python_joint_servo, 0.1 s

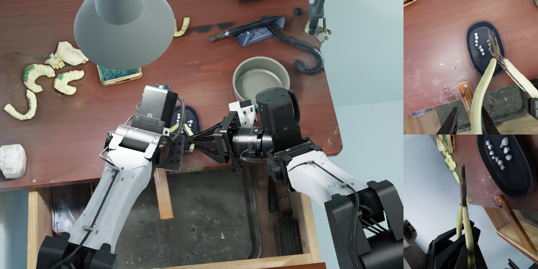R joints 14 111 61 12 -52 84, 412 10 107, 28 88 -38, -52 -19 -83, 8. L joints -21 108 82 -42 -2 -5, 410 78 92, 35 -9 -93, -28 -96 -1, 27. Camera 3 42 1119, 38 -4 -92, -11 -99 0
right.servo_j([0.248, 1.943, 1.056, 0.212, -0.900, 1.460])
right.gripper.move(0.008)
left.servo_j([-0.372, 1.888, 1.425, -0.737, -0.038, -0.087])
left.gripper.move(0.027)

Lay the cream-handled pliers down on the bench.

right.servo_j([0.225, 1.970, 1.074, 0.144, -0.946, 1.425])
right.gripper.move(0.000)
left.servo_j([-0.386, 1.873, 1.402, -0.664, -0.048, -0.118])
